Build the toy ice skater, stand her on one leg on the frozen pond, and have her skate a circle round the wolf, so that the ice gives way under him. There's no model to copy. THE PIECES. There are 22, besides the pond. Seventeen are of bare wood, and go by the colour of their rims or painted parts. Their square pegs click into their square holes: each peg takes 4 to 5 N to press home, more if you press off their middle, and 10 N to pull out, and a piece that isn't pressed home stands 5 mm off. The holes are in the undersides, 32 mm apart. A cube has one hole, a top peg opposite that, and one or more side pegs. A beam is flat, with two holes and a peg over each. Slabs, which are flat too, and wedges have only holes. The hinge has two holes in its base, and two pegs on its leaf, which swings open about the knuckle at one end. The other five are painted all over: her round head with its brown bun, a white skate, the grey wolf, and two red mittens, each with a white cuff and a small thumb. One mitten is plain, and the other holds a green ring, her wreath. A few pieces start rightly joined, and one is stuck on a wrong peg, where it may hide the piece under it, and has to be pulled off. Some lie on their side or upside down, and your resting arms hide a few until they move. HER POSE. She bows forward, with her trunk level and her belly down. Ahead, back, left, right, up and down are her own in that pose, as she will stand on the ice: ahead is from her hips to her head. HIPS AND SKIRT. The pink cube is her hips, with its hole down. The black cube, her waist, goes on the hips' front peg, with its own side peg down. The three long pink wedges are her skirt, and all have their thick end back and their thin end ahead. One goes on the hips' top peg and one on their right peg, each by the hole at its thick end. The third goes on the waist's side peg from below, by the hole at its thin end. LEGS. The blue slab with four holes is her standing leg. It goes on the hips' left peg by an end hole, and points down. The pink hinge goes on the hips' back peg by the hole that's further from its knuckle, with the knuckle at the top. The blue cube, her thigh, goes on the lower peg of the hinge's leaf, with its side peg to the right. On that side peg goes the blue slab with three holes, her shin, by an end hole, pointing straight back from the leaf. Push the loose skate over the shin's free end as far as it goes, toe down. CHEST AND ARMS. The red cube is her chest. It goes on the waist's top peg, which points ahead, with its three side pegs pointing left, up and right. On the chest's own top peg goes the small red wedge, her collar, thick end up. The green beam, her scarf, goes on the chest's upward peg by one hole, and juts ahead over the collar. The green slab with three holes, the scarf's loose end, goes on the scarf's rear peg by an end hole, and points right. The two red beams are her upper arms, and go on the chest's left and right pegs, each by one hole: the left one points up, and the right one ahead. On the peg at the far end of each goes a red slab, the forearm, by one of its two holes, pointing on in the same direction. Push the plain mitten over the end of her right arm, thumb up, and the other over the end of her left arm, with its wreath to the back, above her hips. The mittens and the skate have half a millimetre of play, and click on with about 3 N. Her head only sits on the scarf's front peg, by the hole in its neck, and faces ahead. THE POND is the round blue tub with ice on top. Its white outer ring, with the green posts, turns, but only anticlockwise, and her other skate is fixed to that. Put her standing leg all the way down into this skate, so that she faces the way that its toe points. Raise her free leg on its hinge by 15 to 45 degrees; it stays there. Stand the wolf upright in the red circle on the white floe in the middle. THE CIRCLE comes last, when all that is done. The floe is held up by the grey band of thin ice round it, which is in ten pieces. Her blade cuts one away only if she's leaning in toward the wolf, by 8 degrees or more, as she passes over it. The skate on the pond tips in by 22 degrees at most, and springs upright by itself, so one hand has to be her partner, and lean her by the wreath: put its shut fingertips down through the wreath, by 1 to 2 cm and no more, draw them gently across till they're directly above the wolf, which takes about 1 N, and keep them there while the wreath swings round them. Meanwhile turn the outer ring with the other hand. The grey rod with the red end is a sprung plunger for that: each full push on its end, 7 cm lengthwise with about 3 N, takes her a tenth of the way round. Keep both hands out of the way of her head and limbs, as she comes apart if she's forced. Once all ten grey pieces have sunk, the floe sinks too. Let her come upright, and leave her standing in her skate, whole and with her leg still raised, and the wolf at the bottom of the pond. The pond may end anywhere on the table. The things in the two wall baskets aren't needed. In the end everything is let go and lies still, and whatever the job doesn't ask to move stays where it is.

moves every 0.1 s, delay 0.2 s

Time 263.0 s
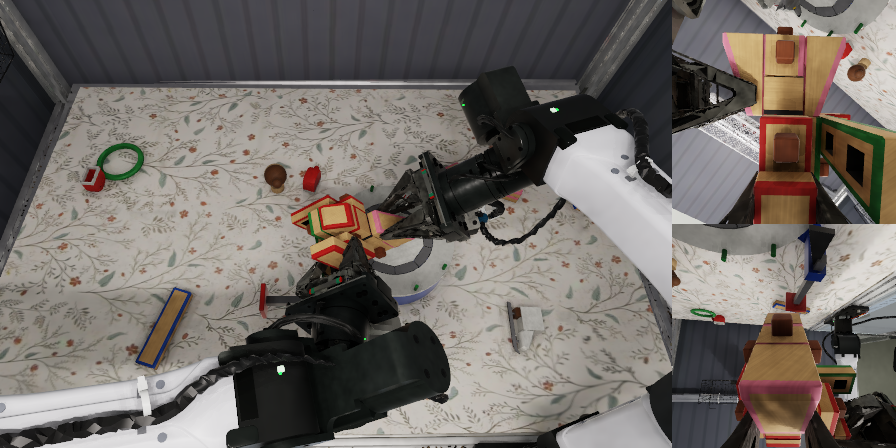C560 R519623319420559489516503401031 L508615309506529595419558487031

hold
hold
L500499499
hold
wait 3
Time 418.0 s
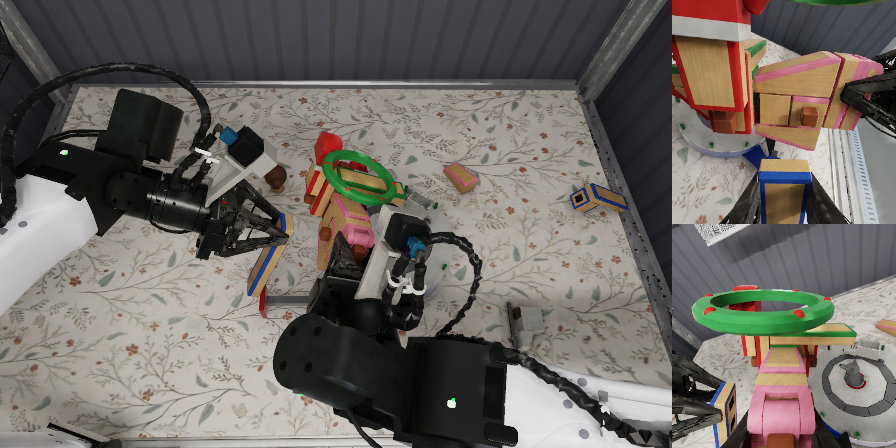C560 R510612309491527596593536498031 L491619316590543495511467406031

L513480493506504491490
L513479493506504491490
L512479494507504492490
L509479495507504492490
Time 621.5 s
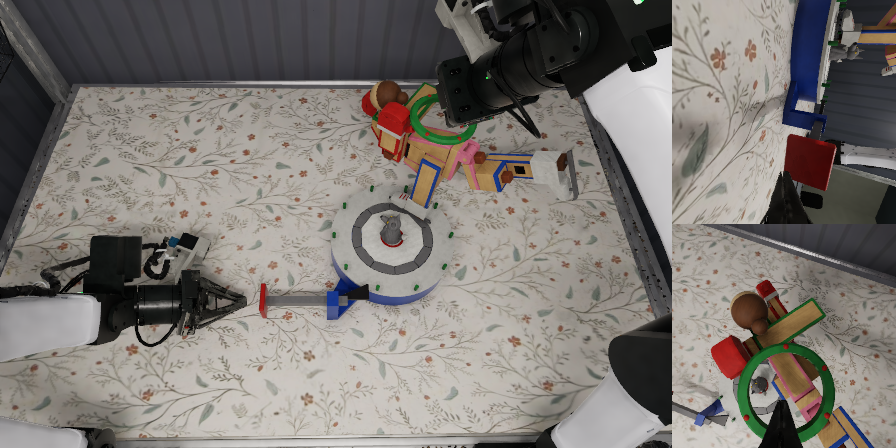C560 R541600351480583552594501534000 L471664308592535516534406506000

R500508502497500498500 L503496501
R501516504494500497500 L505496501
R501524505491500496500 L506496501
R502530504489500496500 L506496502
R503527501490500496500 L506497502
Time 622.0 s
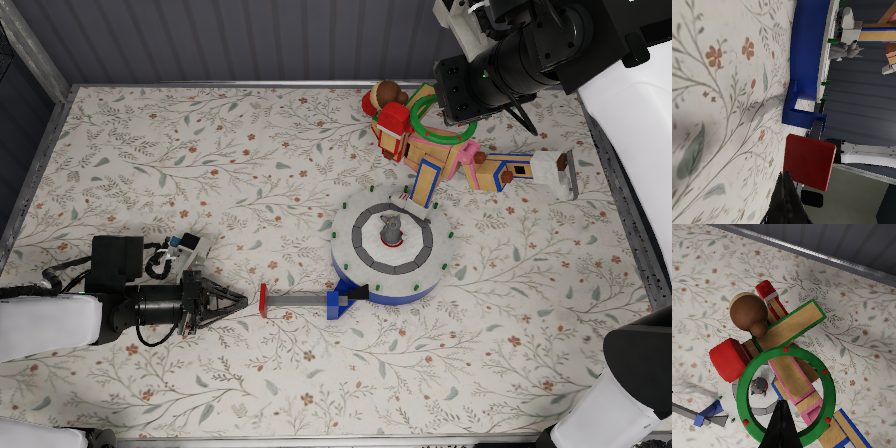C560 R540603352481585550594500535000 L472664308593534515534406505000

R504521499491500497500 L506498501
R504514498494500498500 L506500501
R504511498495501498500 L505500502
R499508492496501499500 L504501503
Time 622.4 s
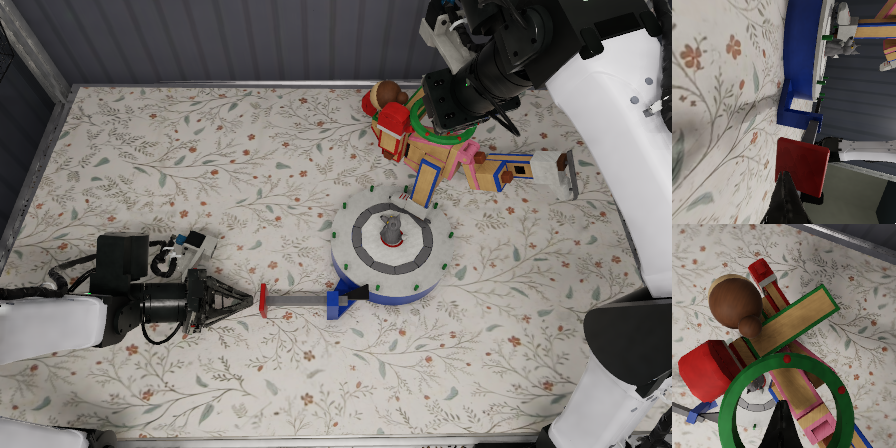C560 R540610353484589542594500535000 L475663308593533514533406504000

R495507487496501499500 L504501503
R493506483497501499500 L502502502
R492506479497501499500 L501503502
R493503478 L499503503
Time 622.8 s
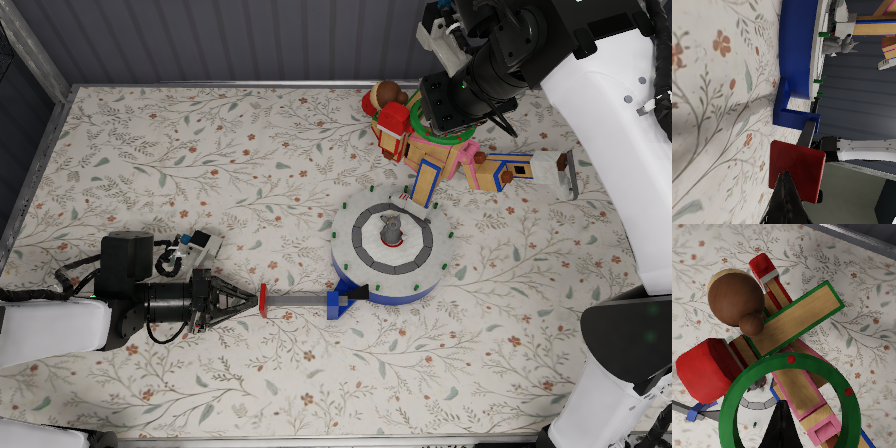C560 R538611352484590541593500537000 L476662308594532514532405504000

R495497478500503501500 L499502503
R494496478500503502500 L499503502
R493496478500503502500 L499503502
R494498480500503502500 L499503502
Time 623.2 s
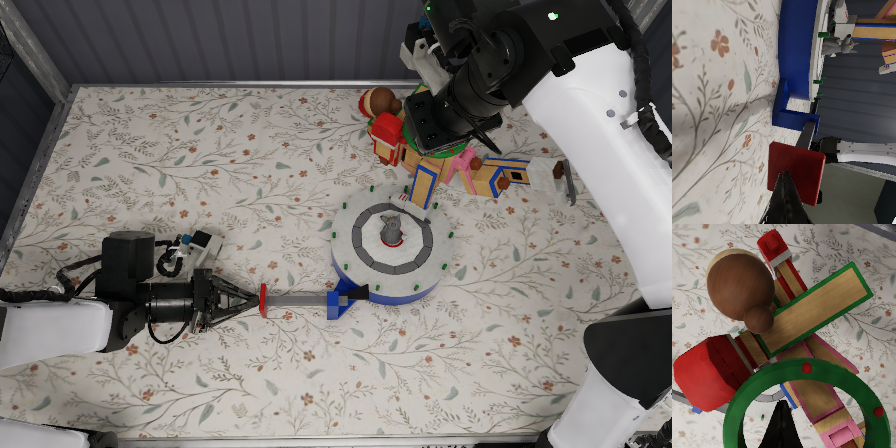C560 R535613346485591539593499537000 L476662308594532514532405504000

R495499482500503502500 L499503502
R497499484500503502500 L499503502
R500498488501503501500 L499503502
R500498489501503501500 L499503502
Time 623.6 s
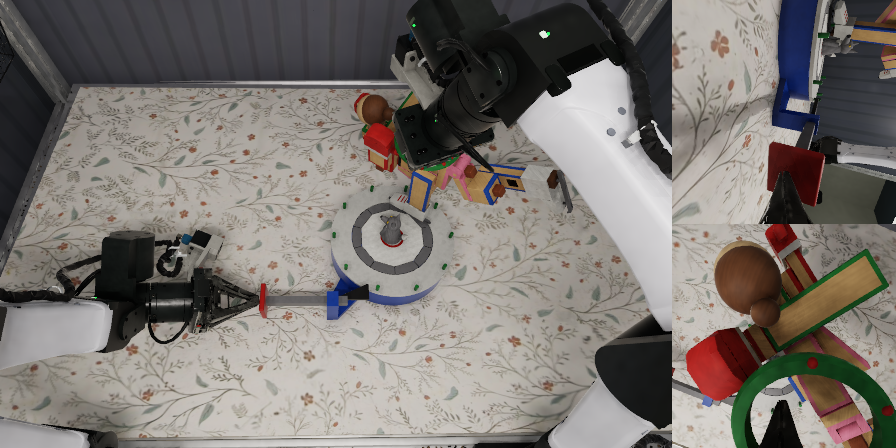C560 R532614342485591538593500537000 L476662308594532514532405504000

R500498489501503501500 L499503502
R499499488500503502500 L499503501
R499499488500503502500 L499502501
R499498490
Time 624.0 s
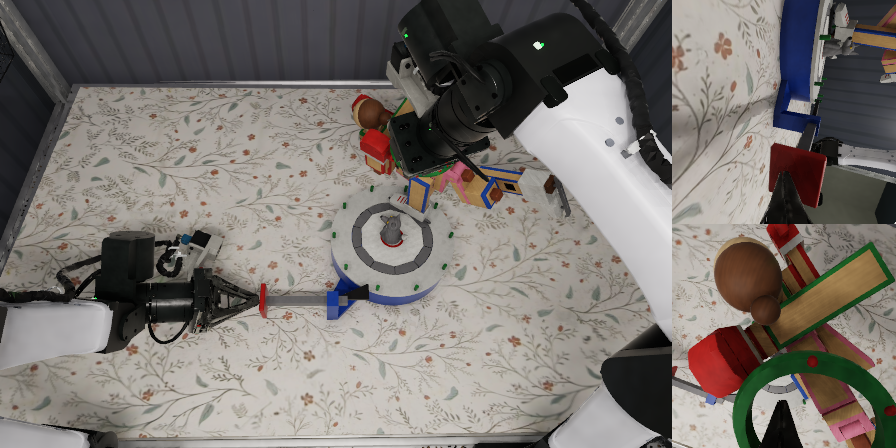C560 R530614340486591539593499537000 L476663308593533515533406505000

R501497492
R503497494
R504497494
R504497494
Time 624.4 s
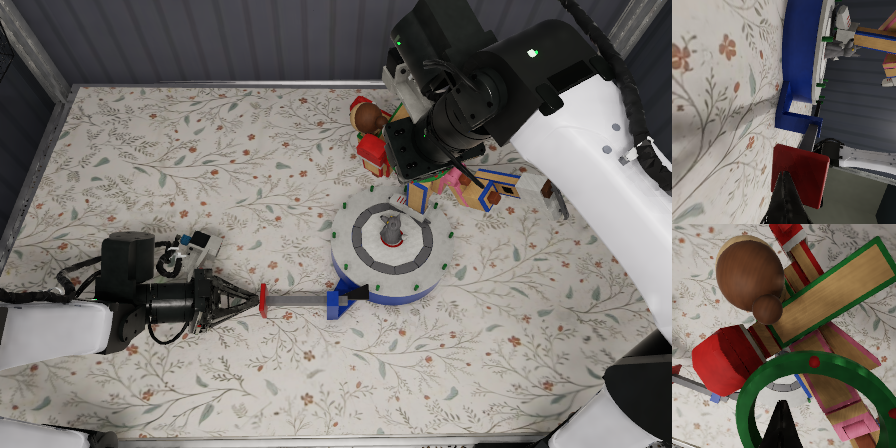C560 R529614338485591539593500536000 L476663308593534516533406505000

R504497494
R504498494
R504498495
R503498495
R502498497
R502499497
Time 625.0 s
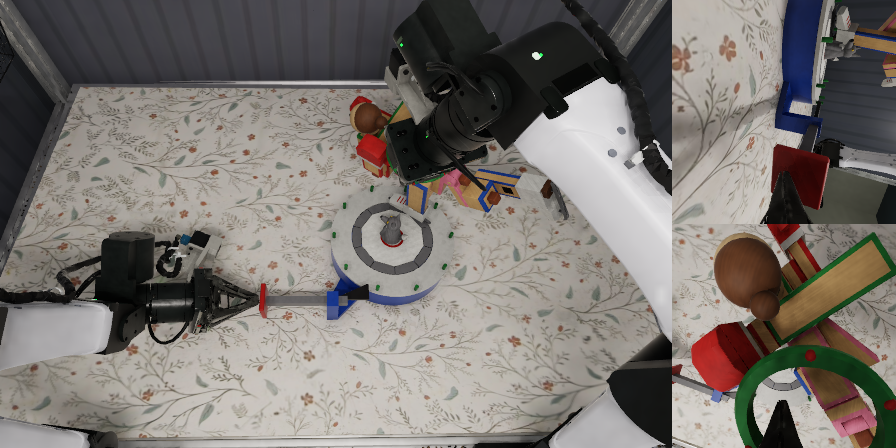C560 R530614338485591539593500536000 L476663309593534516533406505000

R502499497
R502499497
R502499497
R502499497
R502499497
R501499498
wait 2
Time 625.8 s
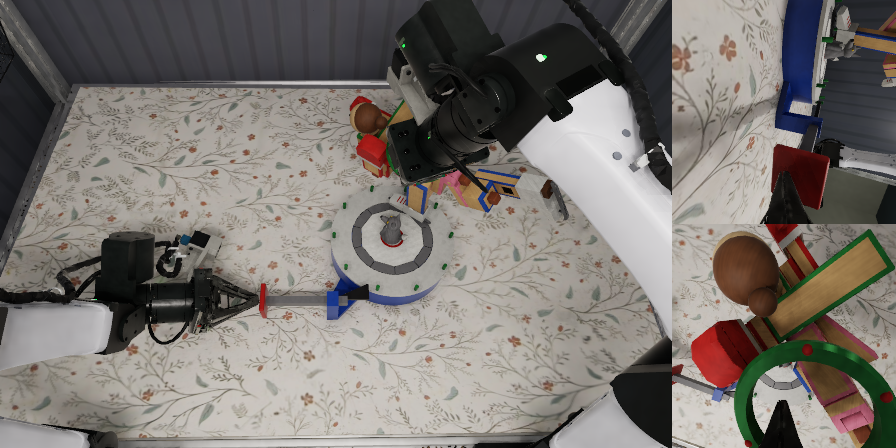C560 R530614337485591539594501535000 L476663309593534516533406505000

hold
L513499499500501499500
L526497499
L536497500
L539496503501500498500
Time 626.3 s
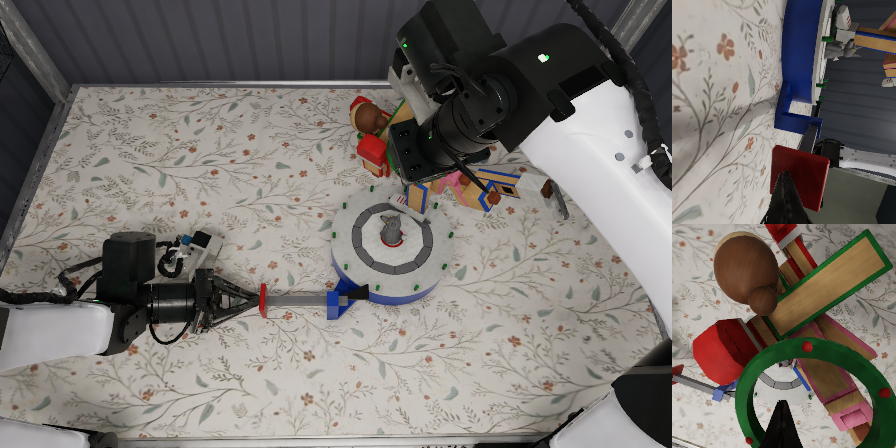C560 R530613337485591540594501534000 L479663308593534515533406504000

L538496504
L537495504501500497500
L529494505
L523493506502499497500
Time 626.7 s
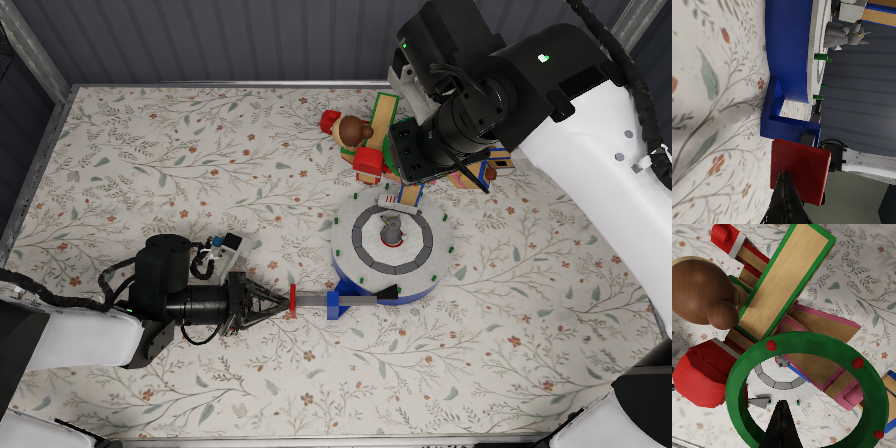C560 R530613337485591540594500534000 L491663307593534513534406504000

L515492508502499498500
L510492508503500498500
L492494508503500498500
L477496509503499499500
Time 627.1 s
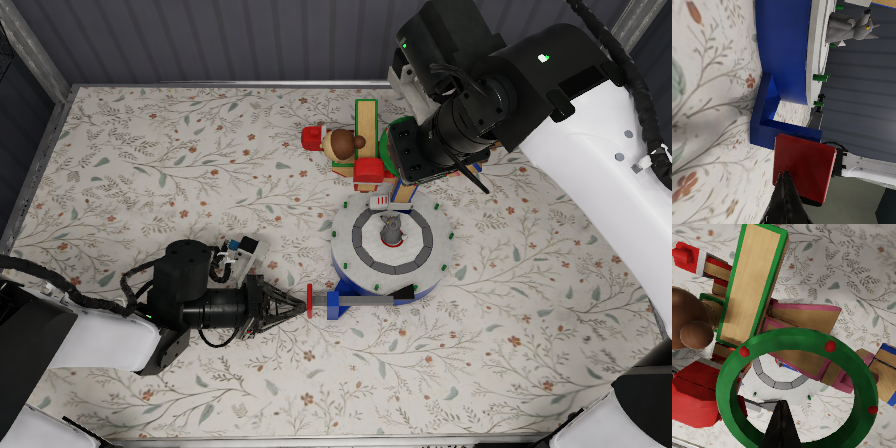C560 R530613337485591540594500534000 L495663306593534513534406506000

L476496507
L470497501502501500500
L468497495502504500500
L471498492501505499500
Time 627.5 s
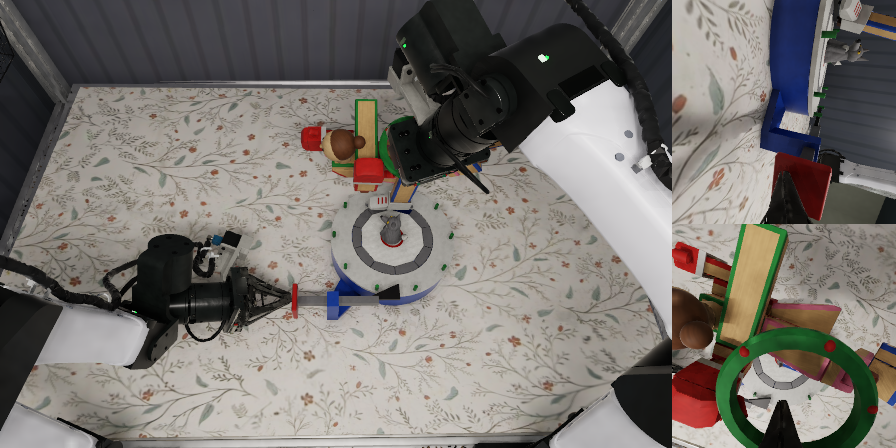C560 R530613337485591540594500534000 L487663310592534519534406507000

L475499490501506499500
L480499488500507498500
L503496490501508498500
L525492493502507497500
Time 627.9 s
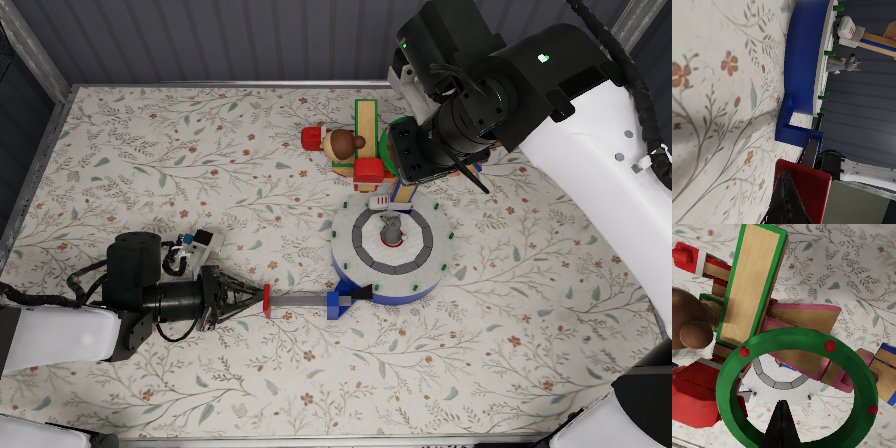C560 R530613337485591540594500534000 L477664310591536520535407508000

L540489496503507496500
L542490501503504497500
L539492504502501497500
L538492505502500497500
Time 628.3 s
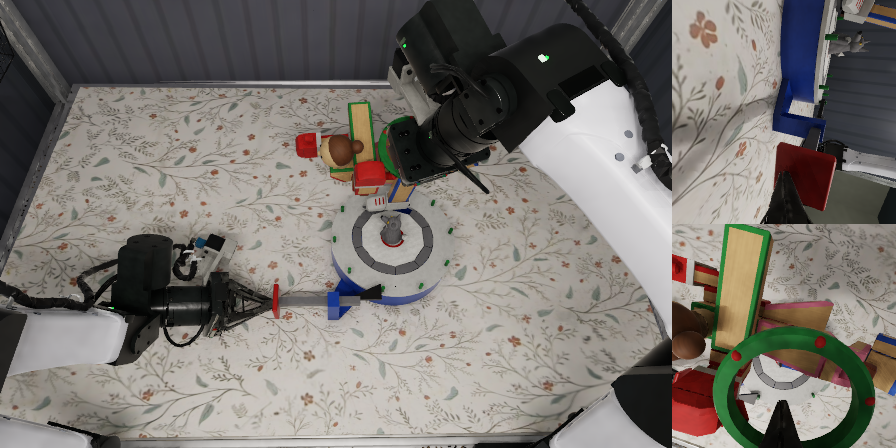C560 R530613337485591540594500534000 L485663307593535514534406505000

L531492506502500496500
L524491508503500496500
L515490510503500497500
L511490510504500497500
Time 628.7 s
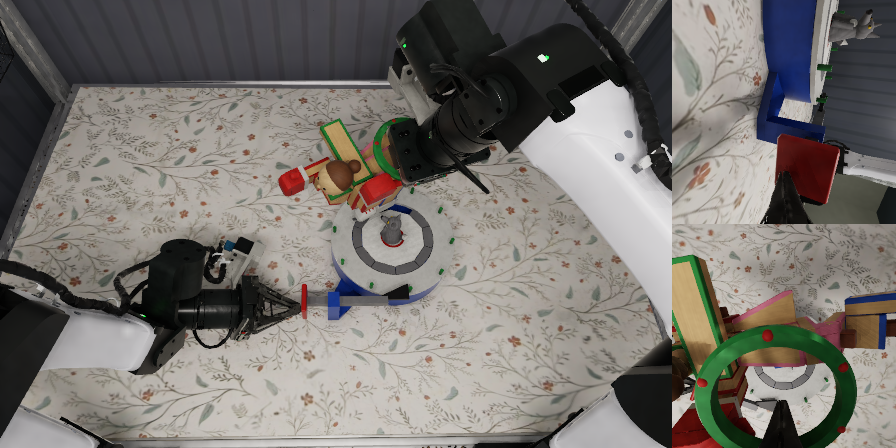C560 R530613337485591540594500534000 L494664305593534513534406505000

L494492510503499498500
L478493511503499499500
L477494509503500499500
L470495504503501499500
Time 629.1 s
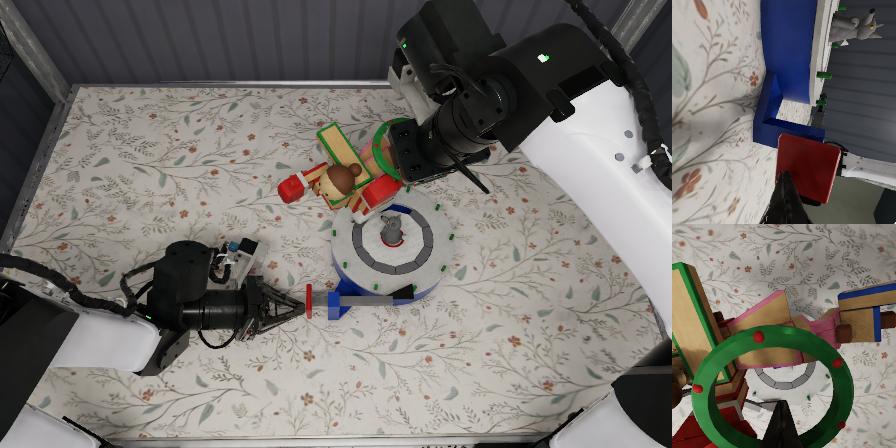C560 R530613337485591540594500534000 L492664307593534515534406507000

L468497497503504499500
L472497493502505499500
L475497491502505499500
L480497489501507499500
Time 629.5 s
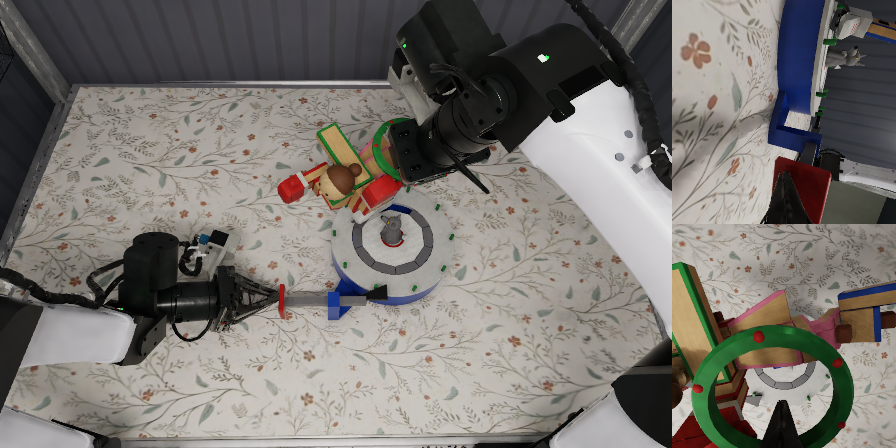C560 R530613337485591540594500534000 L480664311591535521534406508000

L503495490501508498500
L525493493501508497500
L540491496503507496500
L542492501503504497500
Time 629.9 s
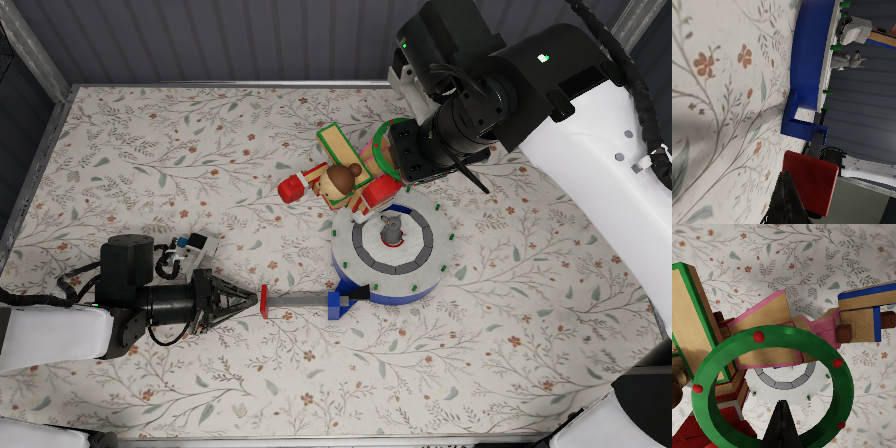C560 R530613337485591540594500534000 L478664308592535517535406507000

L539493503502501497500
L538492504502500497500
L530492505502500497500
L524492506502500497500
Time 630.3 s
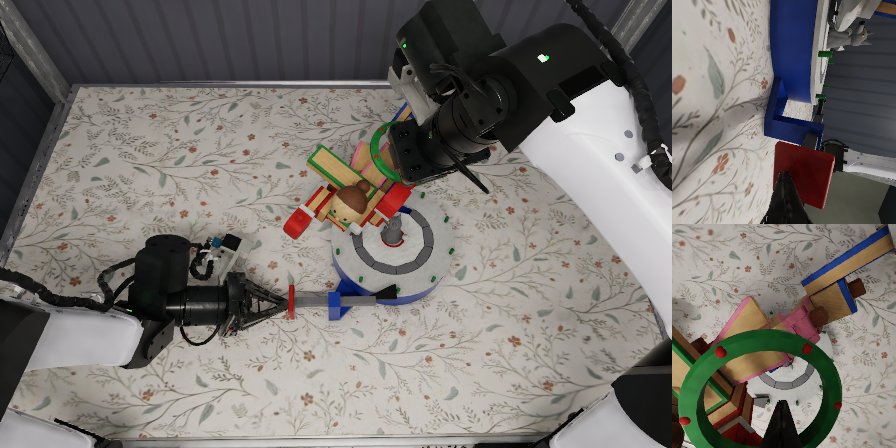C560 R530614337485591539594500534000 L490663306593535513534406504000

L515491508503499497500
L511491509503500497500
L493493509503500498500
L478494509503499498500
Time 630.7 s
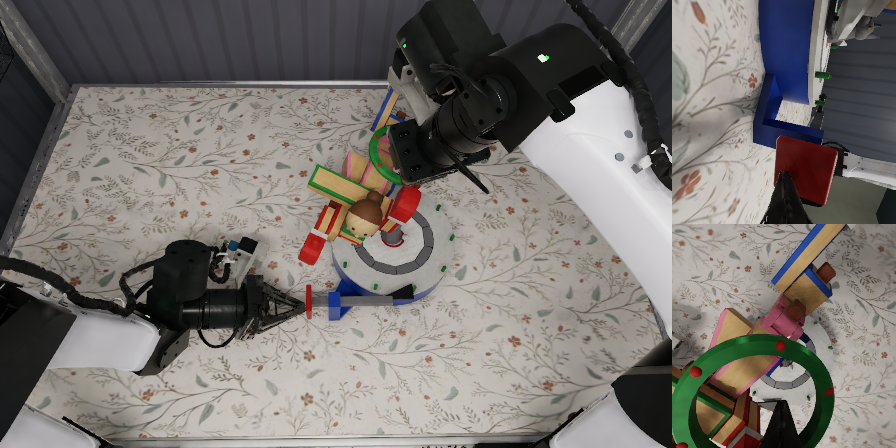C560 R530614337485591539594500534000 L494664306593535513534406506000

L476495507503500499500
L475495502503502499500
L479496495502504499500
L480498493501505499500
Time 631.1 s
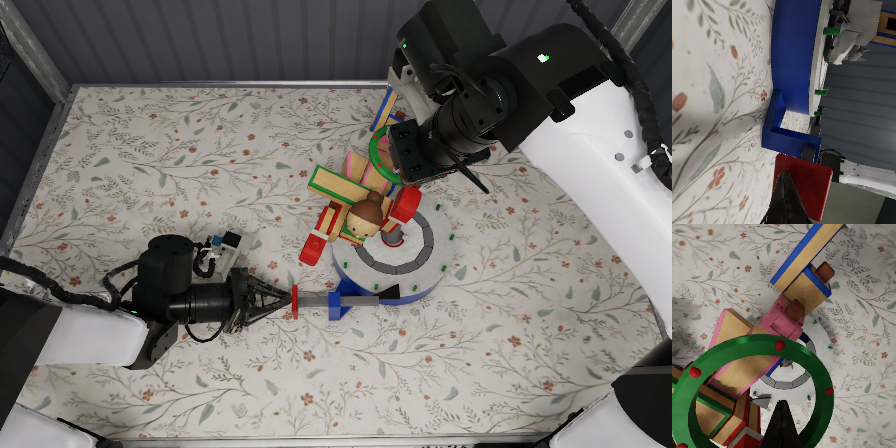C560 R530614337485591539594500534000 L487663310592534519534406507000

L482498492501505499500
L486498492501505499500
L493498492501506499500
L495497492501506498500
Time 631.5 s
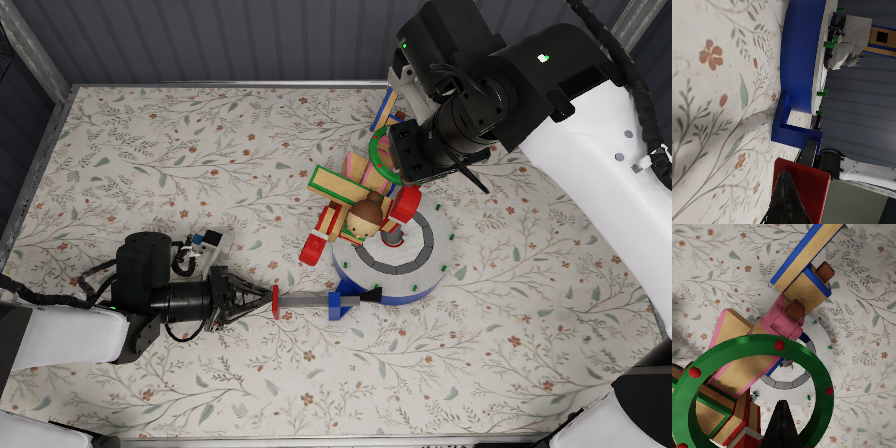C560 R530614337485591539594500534000 L480664310592535520534406507000

L496495494501506498500
L494493496502505497500
L494492497502505497500
L494491498503505497500
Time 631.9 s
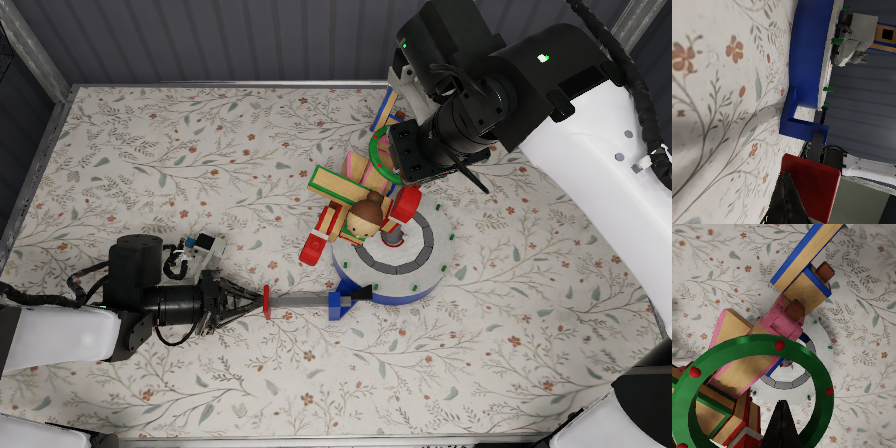C560 R530614337485591539594500534000 L477665309591536518535407508000

L495491500503504497500
L498490501503504497500
L501490501503504497500
L502490502503504497500
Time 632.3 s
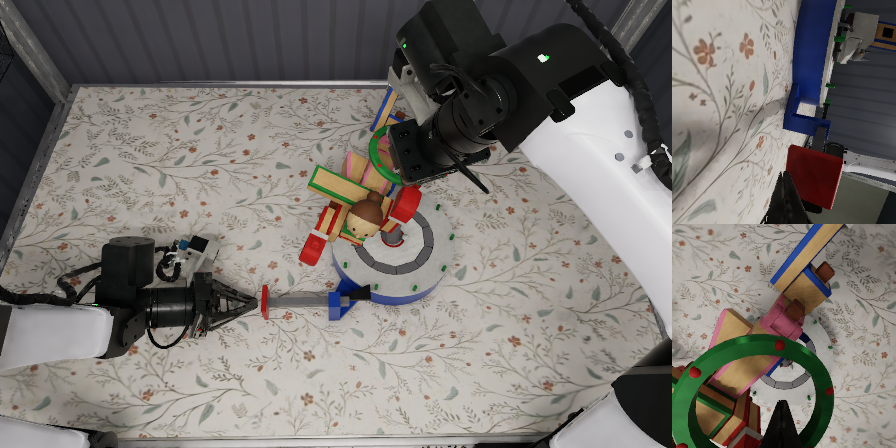C560 R530614337485591539594500534000 L475665308592536517535407508000

L502490502503503497500
L502490503503503497500
L502490503503503497500
L502490503503503497500
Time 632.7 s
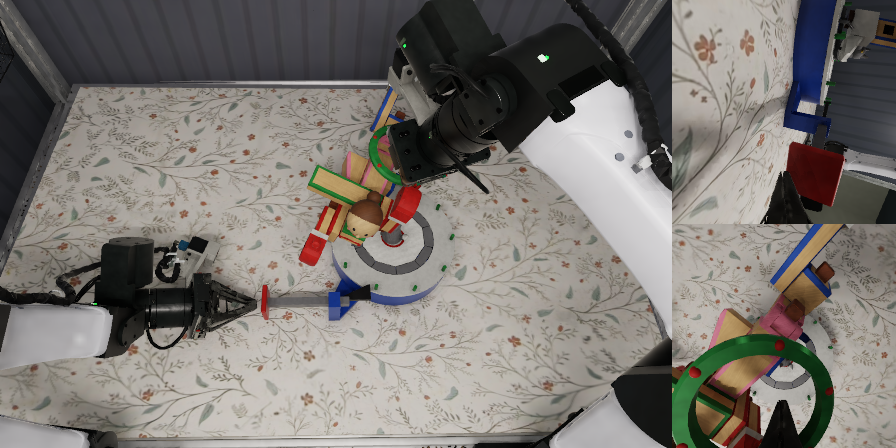C560 R530614337485591539594500534000 L475665308592536517535407508000

L502490503503503497500
L502490503503503498500
L502490503503503498500
L501491503502502498500
L501493501501502498500
L501494501
L501494501
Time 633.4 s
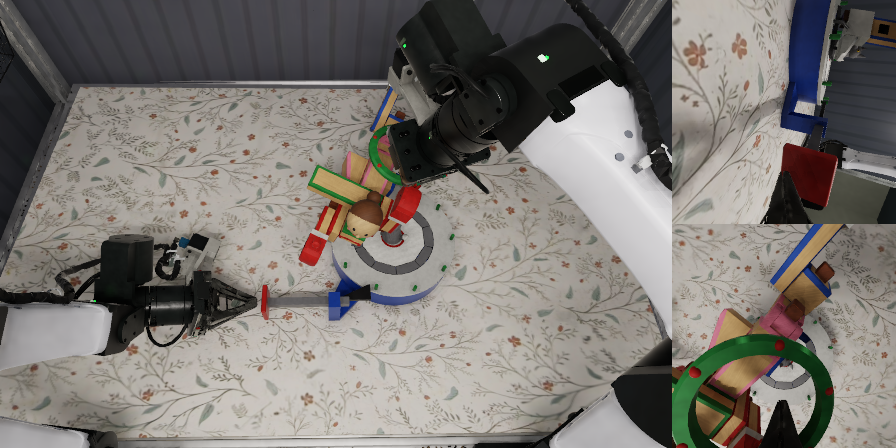C560 R530614337485591539594500534000 L475664308592535516535406506000

L501494502502502498500
L501494502502502498500
L501494502
L501494502
L501494502
L500495502
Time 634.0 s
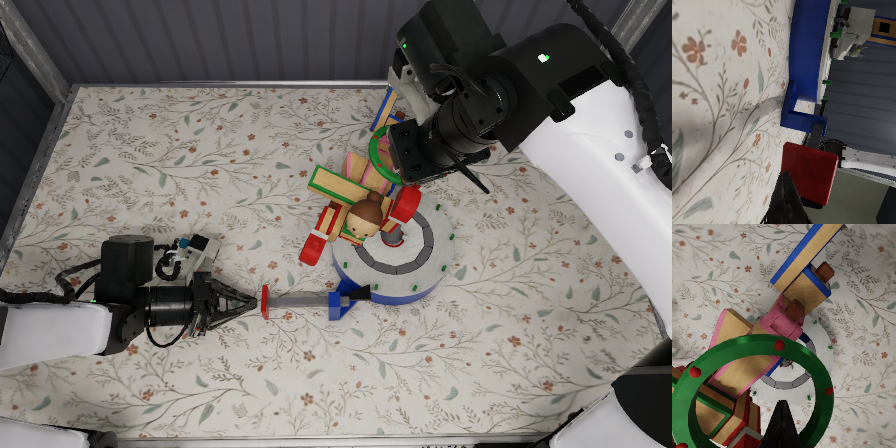C560 R530613337485591539594500534000 L476664308593535516534406506000

L500497501
hold
hold
hold
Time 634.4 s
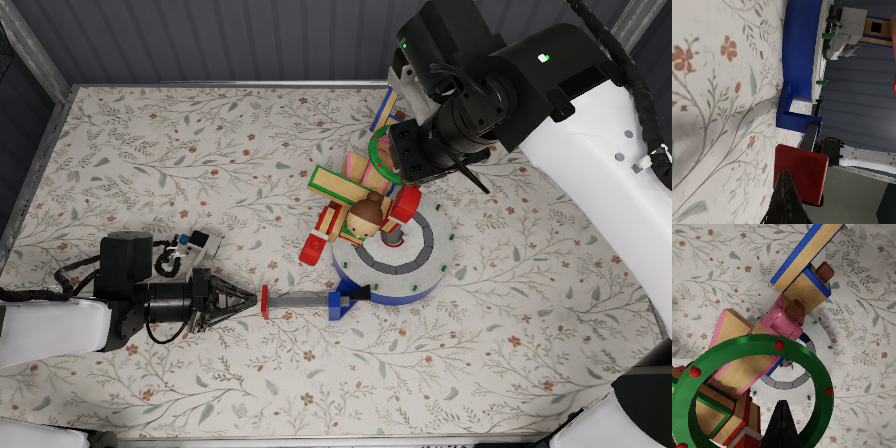C560 R530613337485591539594500534000 L476663308593533515533406504000

L515499498
L530498497
L529499498
L528502500500497500500
L529502503499496500500
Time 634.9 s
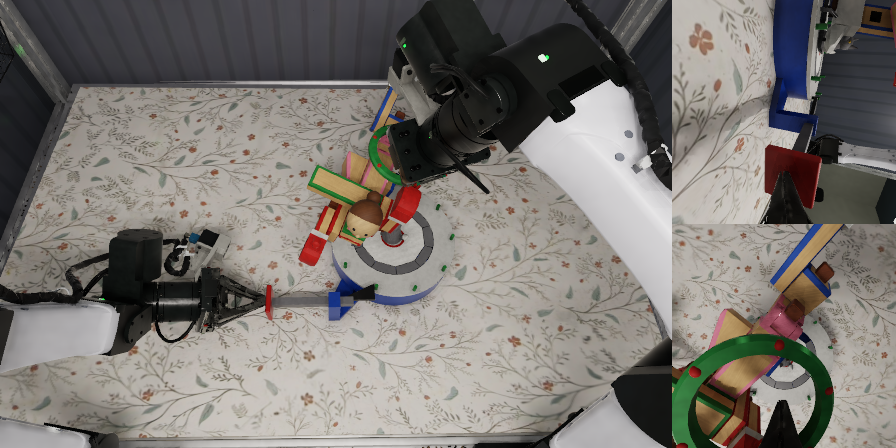C560 R530613337485591539594500534000 L482661307594532512532405502000

L534502504500497499500
L536501504500497499500
L528500505500496499500
L522497508501495499500
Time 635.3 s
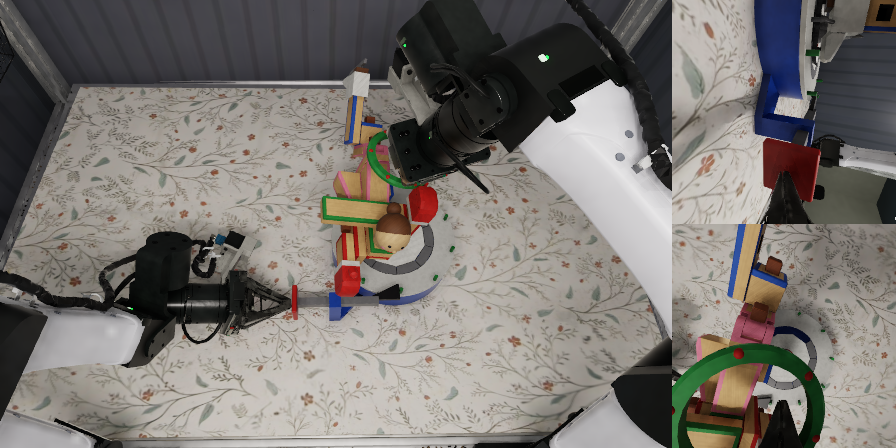C560 R530613337485591540594500534000 L492662306594532510532405502000

L513496510502495499500
L508496510502496499500
L490498510502495500500
L475500510502495500500
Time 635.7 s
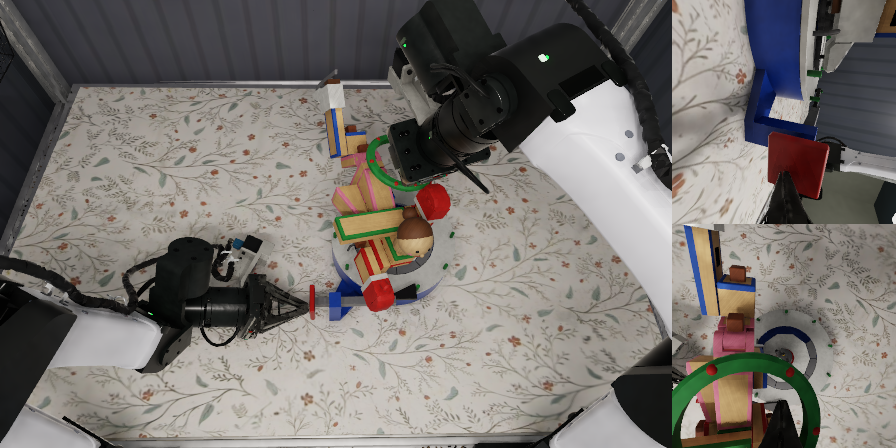C560 R530613337485591540594501534000 L496662305594533510532406504000

L474500508502496500500
L468501502502497501500
L465504494
L469505490
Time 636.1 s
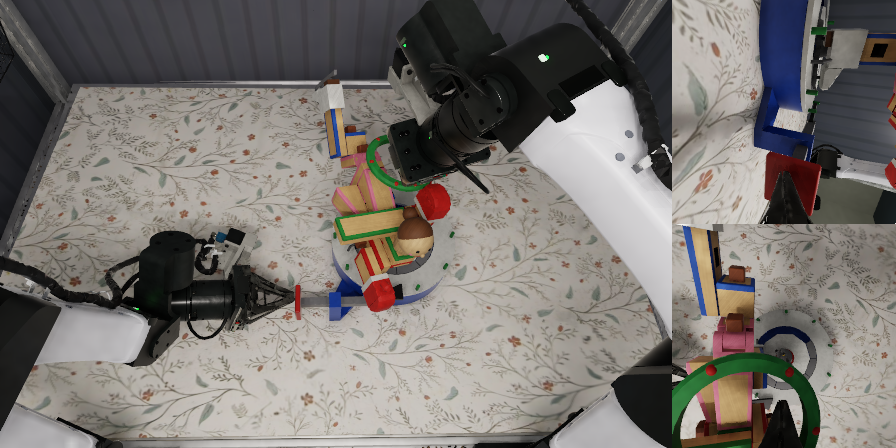C560 R530613337485591540594501534000 L488661310593532517532405505000

L472507488
L478507485498504501500
L501505486498504500500
L523502490499504500500
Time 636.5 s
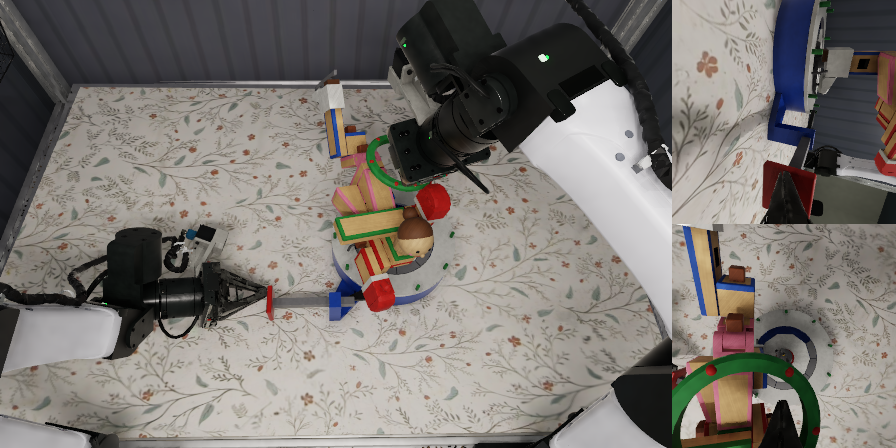C560 R530613337485591540594501534000 L478662310593533518532406505000

L538499493500504499500
L540501498
L537502502499498500500
L535501503500497499500
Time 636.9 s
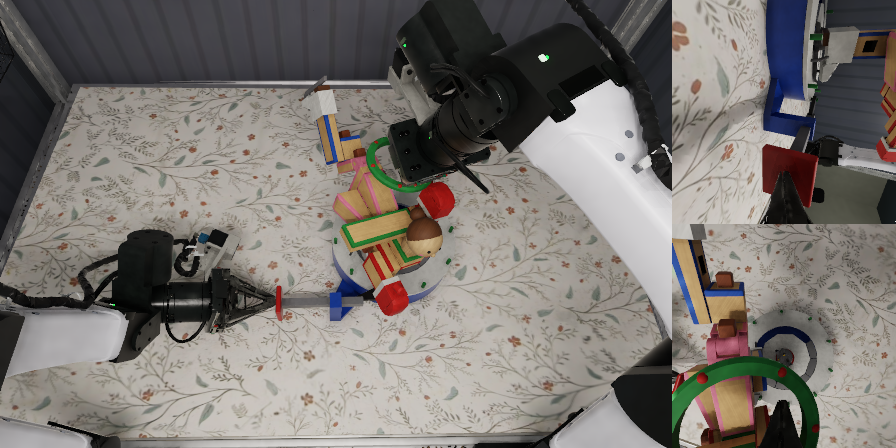C560 R530613337485591540594501534000 L486661307594532512532405502000

L527500506500496499500
L521498508501495499500
L513497510502495499500
L508497510502495499500
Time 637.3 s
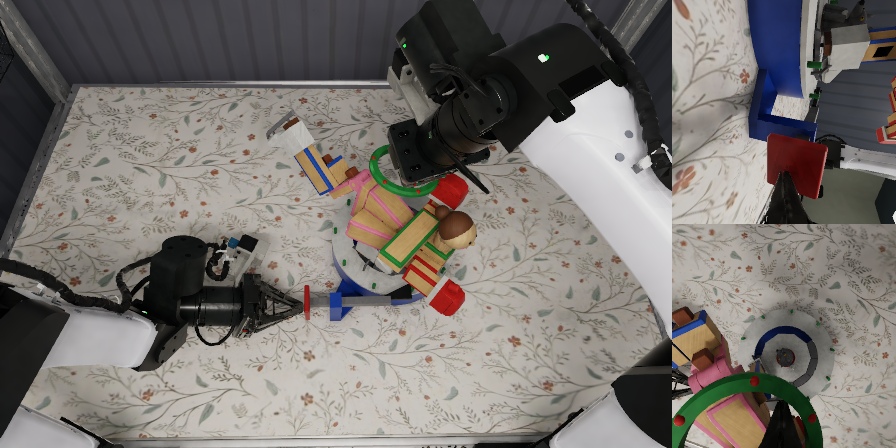C560 R530613337485591539594501535000 L495662305594532510532405503000

L491498510502495500500
L475500510502495501500
L474501508502496501500
L467501502502497501500
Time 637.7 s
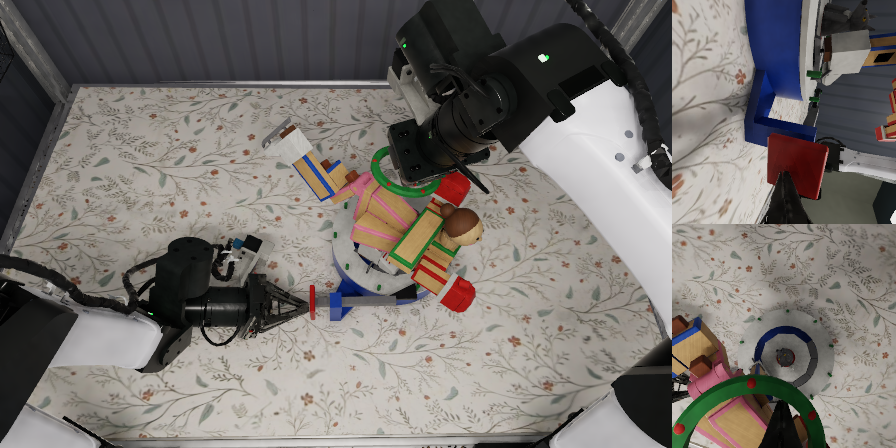C560 R530613337485591539594501535000 L493662307594533512532405505000

L465504494
L469505490
L472506489
L478507486498503501500
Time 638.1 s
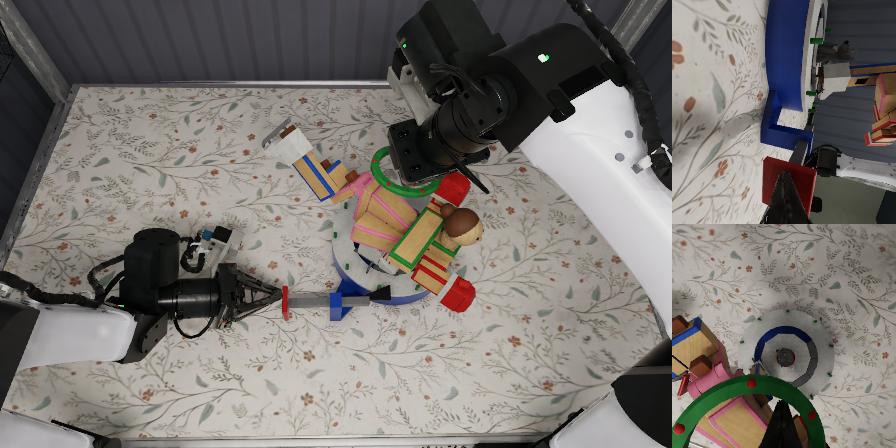C560 R530613337485591539594501535000 L482661311593532519532405504000

L501505487498504501500
L523502490499504500500
L538500493500504499500
L540500499
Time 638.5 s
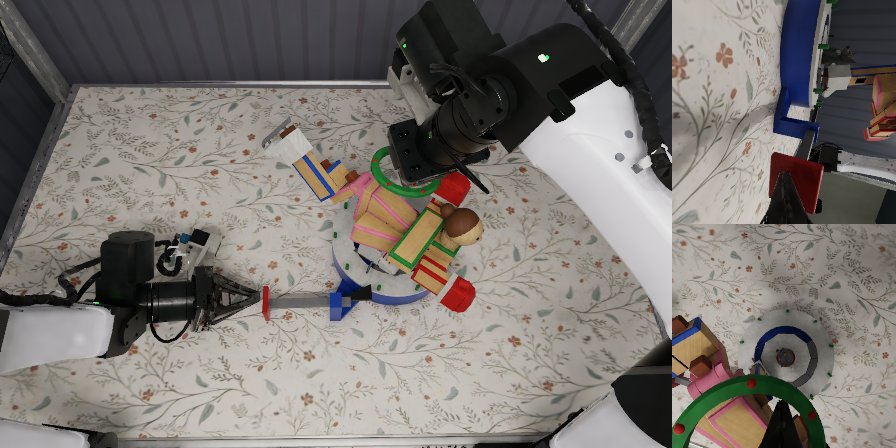C560 R530613337485591539594501535000 L479662308593533515532405504000

L537501502500498499500
L535500504500497499500
L527499506501496499500
L521498508501496499500
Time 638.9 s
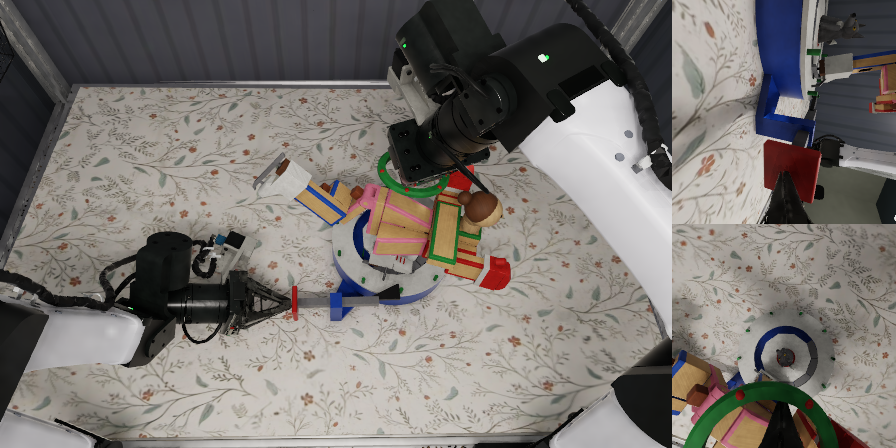C560 R530613337485591539594501535000 L492662306594532510532405502000

L513497509502495499500
L509497509502496499500
L491499509502495500500
L476501509502495500500
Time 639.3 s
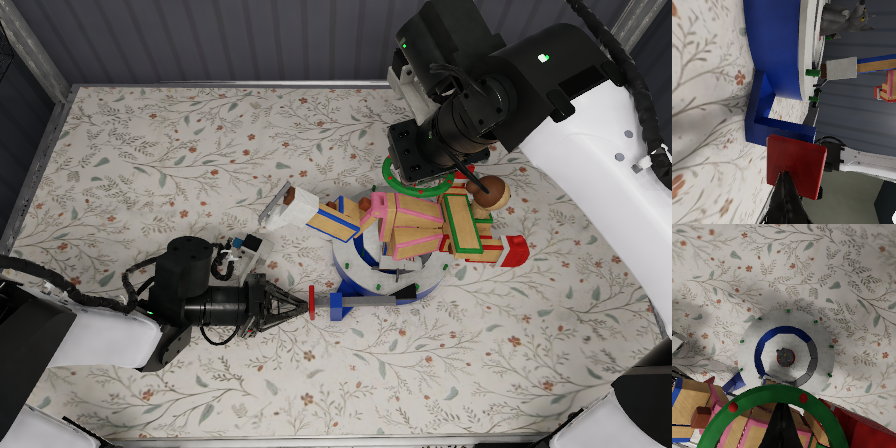C560 R530613337485591539594501535000 L496662305594532510532405504000

L473501507502495501500
L471502501501497501500
L475503494
L477505491
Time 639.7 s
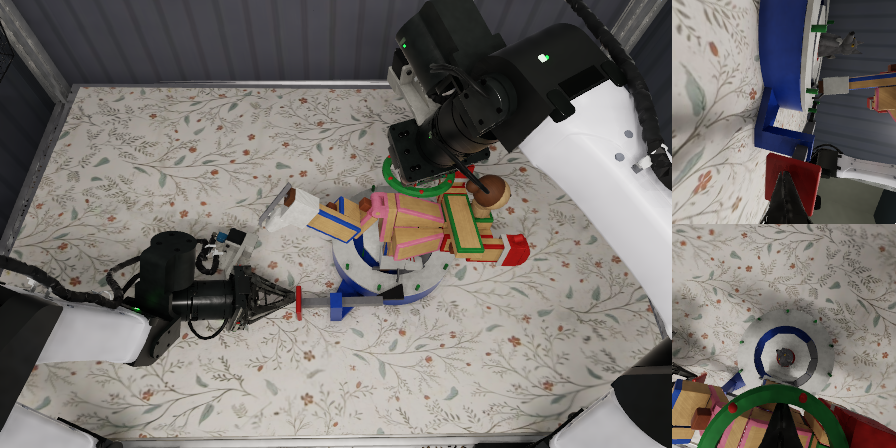C560 R530613337485591539594501535000 L488661310593532517532405505000

L480506490
L484506489499502501500
L491506489
L493505490
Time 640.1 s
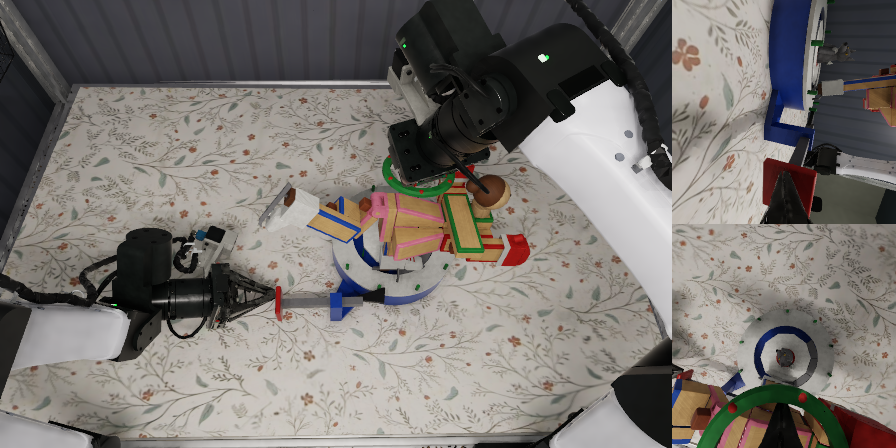C560 R530613337485591539594501535000 L481661310593532517532405504000

L493505491
L491504492
L491502493
L492501494
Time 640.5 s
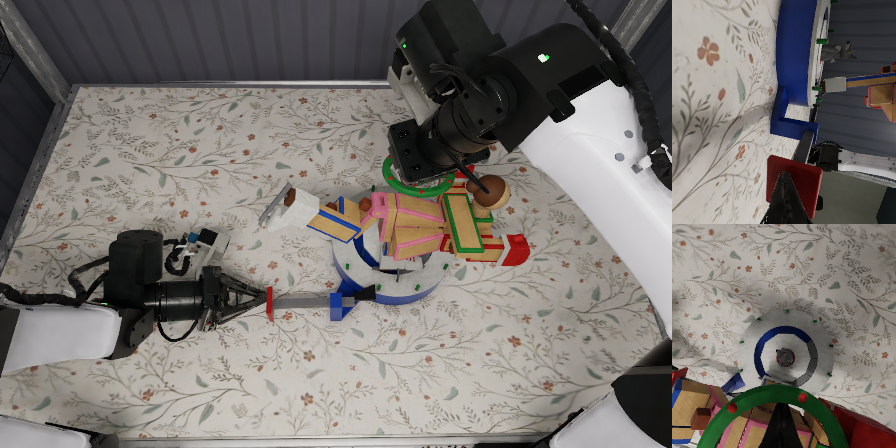C560 R530613337485591539594501535000 L478662309593533517532406505000

L494501495
L496500497
L499500498
hold
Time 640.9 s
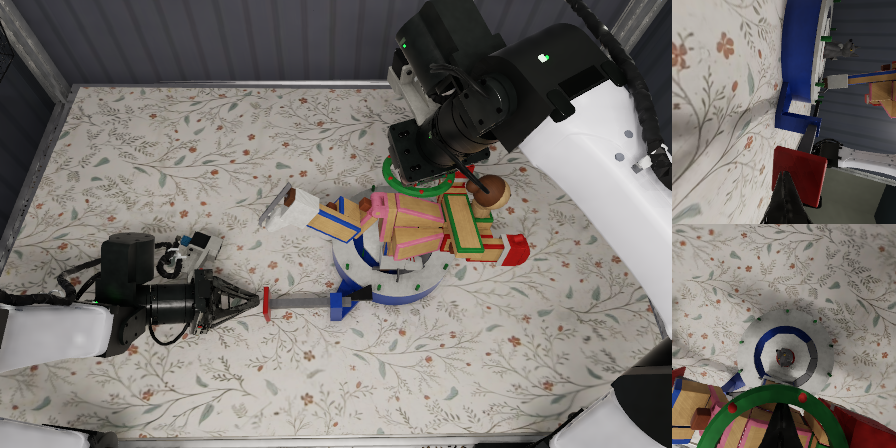C560 R530613337485591539594501535000 L476663308593533516532406506000

hold
hold
L515498498
L530497496
